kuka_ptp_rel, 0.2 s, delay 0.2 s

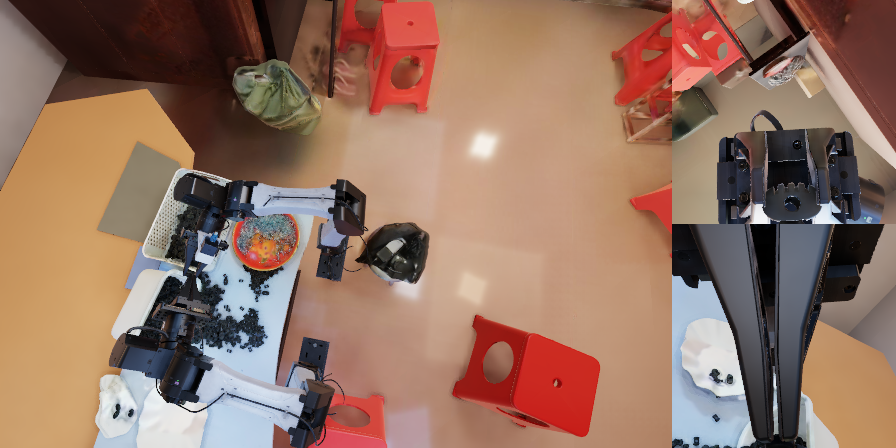R joints 6 76 71 -29 -71 -66, 297 -8 336, 17 97 -19, 85 -5 53, 22. L joints -8 78 86 -55 61 -100, 282 12 358, 21 -91 -35, 81 -3 58, 5. Camera -53 49 1115, 5 -29 -96, -98 -19 0

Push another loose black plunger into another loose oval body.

R: PTP_REL {A1 -0.51, A2 0.64, A3 1.06, A4 -2.10, A5 0.04, A6 -1.51}
R: GRIP(0.0)
L: PTP_REL {A1 4.76, A2 -1.01, A3 1.82, A4 -4.32, A5 -1.35, A6 1.46}
L: GRIP(45.0)
